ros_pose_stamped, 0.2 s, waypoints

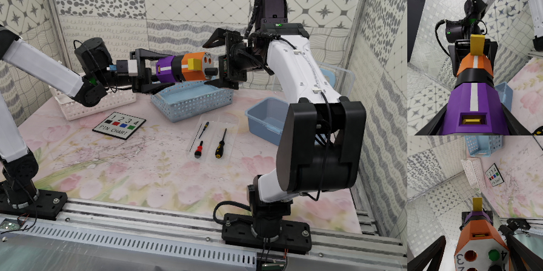R 223 -137 328, 44 79 -42, -56 -12 -82, 86. L 228 -33 303, -3 -98 18, -53 -14 -84, 64. Camera -486 -237 638, 80 13 -59, 16 -99 0
right_pose: {position: {x: 0.2232, y: -0.1371, z: 0.3283}, orientation: {x: -0.749, y: 0.387, z: -0.015, w: 0.537}}
right_gripper: {position: 0.0857}
left_pose: {position: {x: 0.2279, y: -0.0330, z: 0.3028}, orientation: {x: 0.166, y: -0.617, z: 0.737, w: 0.220}}
left_gripper: {position: 0.0640}

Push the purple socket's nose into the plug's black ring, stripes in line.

right_pose: {position: {x: 0.2078, y: -0.1614, z: 0.3367}, orientation: {x: -0.758, y: 0.372, z: 0.000, w: 0.536}}
right_gripper: {position: 0.0862}
left_pose: {position: {x: 0.2287, y: -0.0314, z: 0.3016}, orientation: {x: 0.172, y: -0.617, z: 0.736, w: 0.219}}
left_gripper: {position: 0.0495}
